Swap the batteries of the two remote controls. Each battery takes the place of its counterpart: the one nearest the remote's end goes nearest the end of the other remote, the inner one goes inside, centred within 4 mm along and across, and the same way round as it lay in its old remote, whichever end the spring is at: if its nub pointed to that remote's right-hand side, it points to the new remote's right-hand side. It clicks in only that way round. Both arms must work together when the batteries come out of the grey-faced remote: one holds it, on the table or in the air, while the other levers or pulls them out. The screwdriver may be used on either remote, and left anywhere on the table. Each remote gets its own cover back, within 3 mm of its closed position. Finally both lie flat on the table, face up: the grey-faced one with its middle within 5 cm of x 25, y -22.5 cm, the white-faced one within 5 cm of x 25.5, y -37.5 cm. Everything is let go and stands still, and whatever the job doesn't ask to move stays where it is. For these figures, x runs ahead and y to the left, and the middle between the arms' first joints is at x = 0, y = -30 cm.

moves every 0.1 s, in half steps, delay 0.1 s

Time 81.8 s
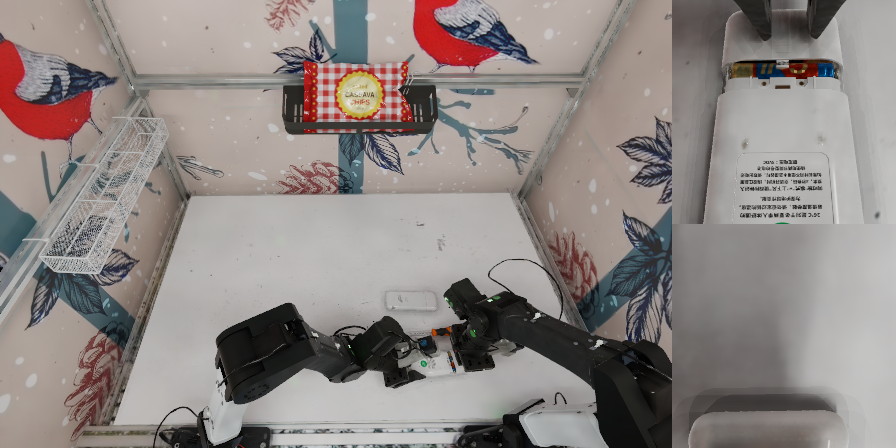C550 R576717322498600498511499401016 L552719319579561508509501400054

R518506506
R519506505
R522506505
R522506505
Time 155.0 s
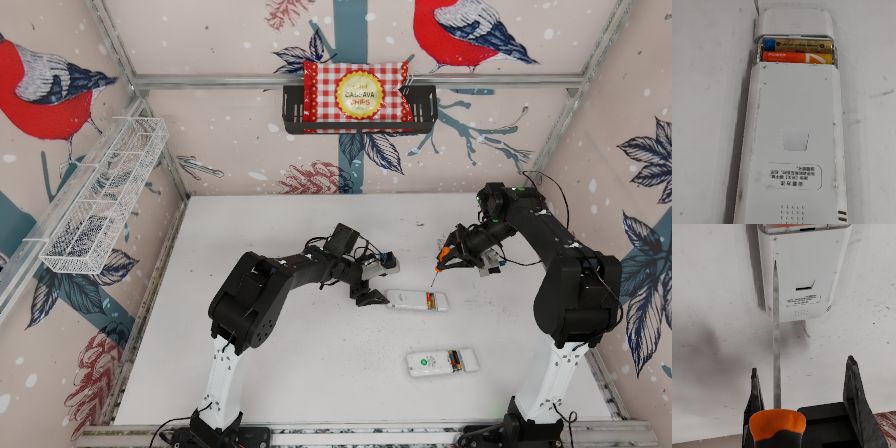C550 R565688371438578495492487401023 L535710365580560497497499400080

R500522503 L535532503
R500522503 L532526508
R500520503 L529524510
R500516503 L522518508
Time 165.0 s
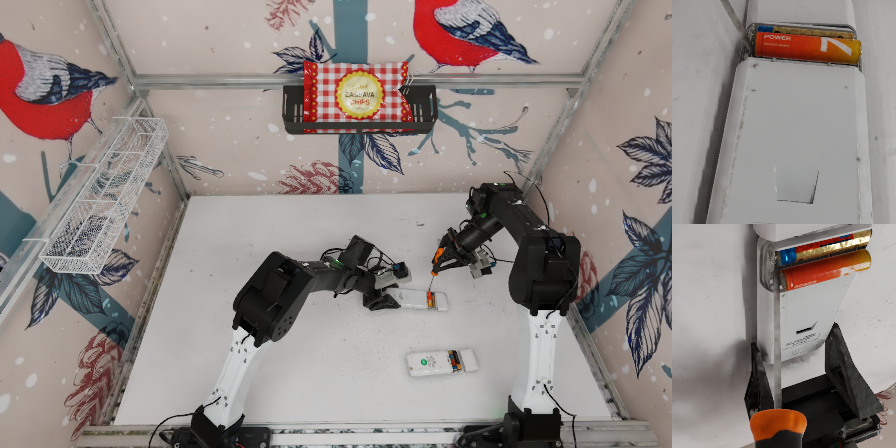C550 R566699376435572475497465407023 L544720365580560497498498400057

R504504502
R501502502
hold
hold
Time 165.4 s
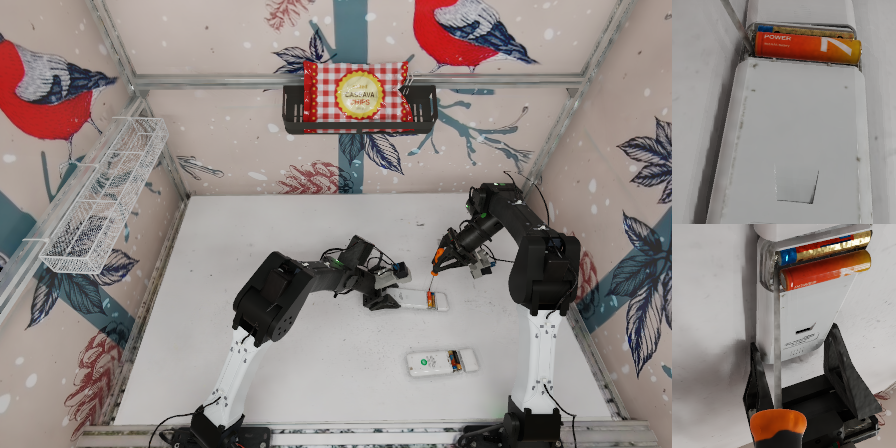C550 R566699376435572475498465406023 L544720365580560497498498400057

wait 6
R502492503504498499490
R504482505506500498490
R505466506509502498490
R505450509513506500490
R508442497523512500490
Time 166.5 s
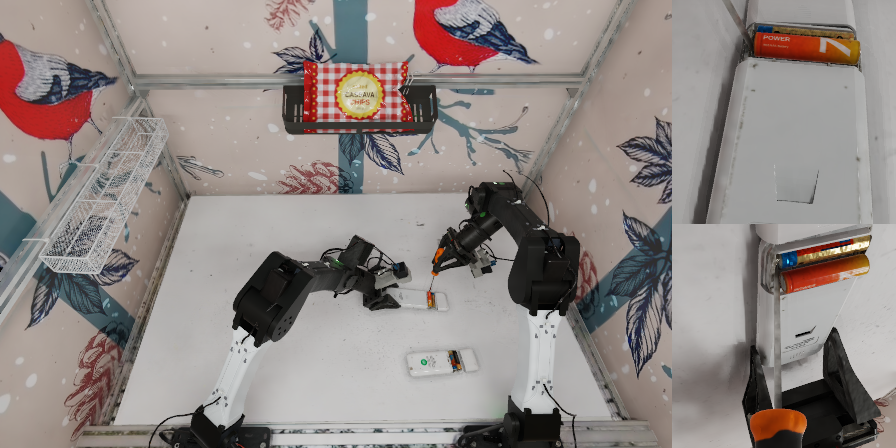C550 R566699376437573474498466406023 L544720365580560497498498400057

R508434484533516500490
R507436477537516499490
R505442481530516499490
R501456489522516503490
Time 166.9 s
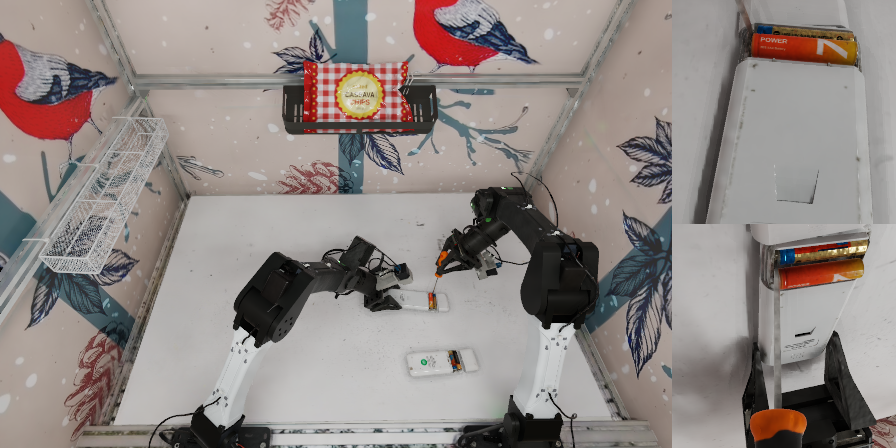C550 R568695372441579487495480402023 L545720364580560496497498400057

R498470488518514506490
R496470488512512508490
R494470492507510509490
R493476495505510509490
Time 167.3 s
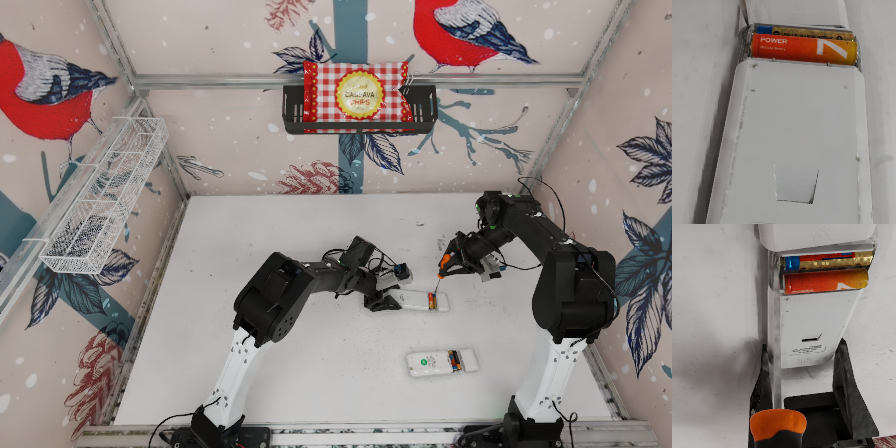C550 R568695371442581494492487401023 L545720364580560496497498400057

R492476493503510510490
R491472489502508512490
R490462490502508512490
R491460489500508513490
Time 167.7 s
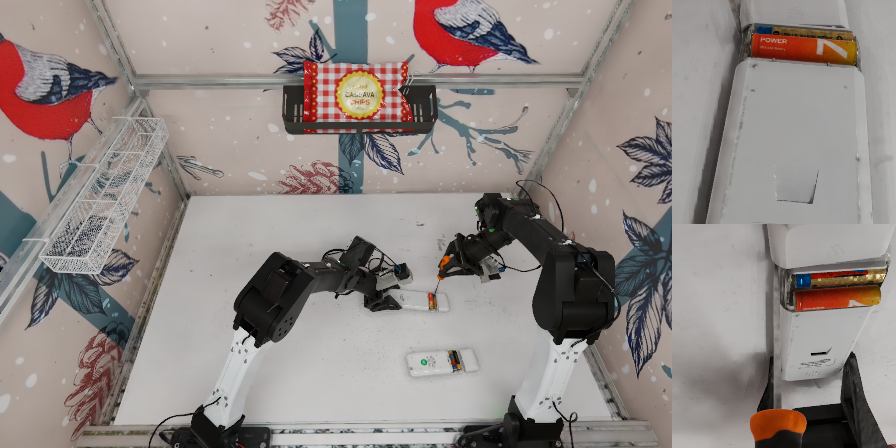C550 R569698372443582495491488401023 L545720364580560496497498400057

R490458487500508513490
R490458487500508513490
R490458487500508513490
R490458487500508513490
R490458487500508513490
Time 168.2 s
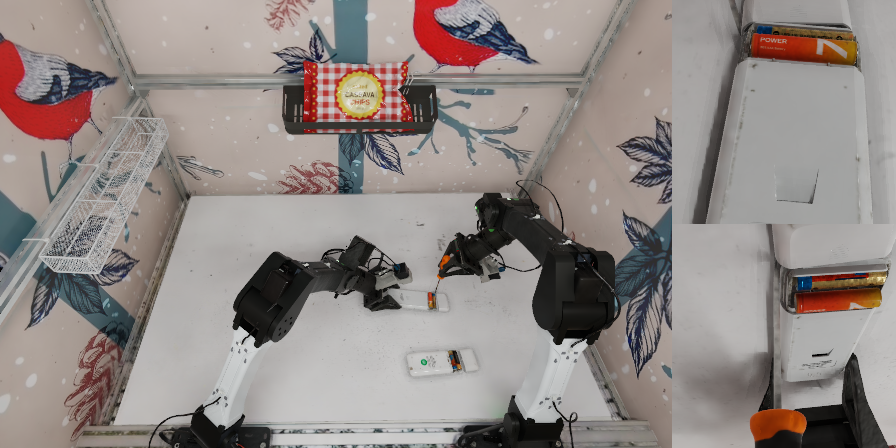C550 R569698372443582496491488401023 L544720365580560496497497400057

R489458486500506513490
R490460487500506513490
R491470489499504511490
R491480489496504511490
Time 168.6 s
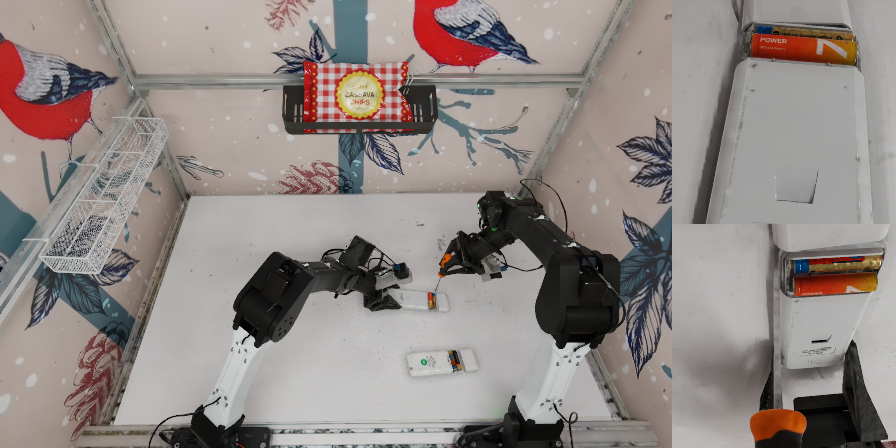C550 R569695372442581498490490401023 L544720365580560496497497400057

R490482490496502511490
R490482490496502511490
R490482490496502511490
R490482490496502511490
R490482490496502511490
R491484492497502510490
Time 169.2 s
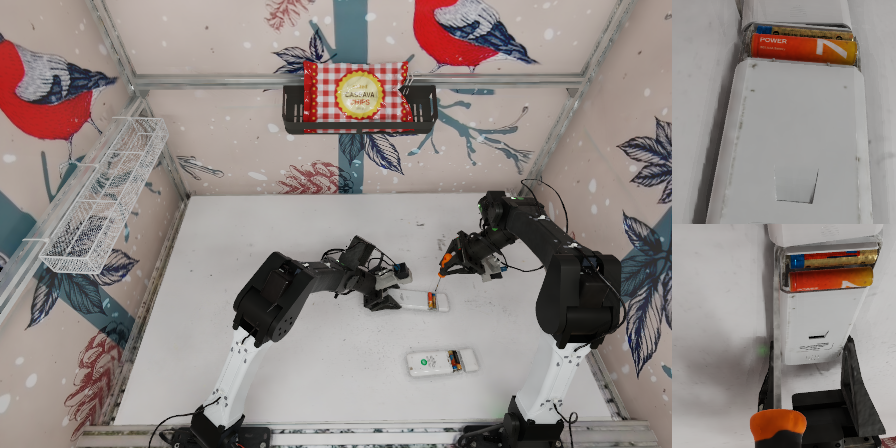C550 R568694371441581497489489401023 L544720365580560496497497400057

R492486493499502508490
R493486495499502508490
R493486495498502507490
R493486495498502507490
